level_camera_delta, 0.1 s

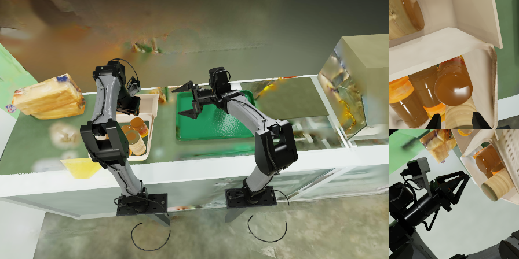R -77 642 502, -97 25 2, 20 81 -55, 89. L -280 719 506, 6 100 8, 97 -4 -23, 33. Camera 897, -2 86 50, 100 2 0

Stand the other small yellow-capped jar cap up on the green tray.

R500500500500500500501 L497516492491508508541
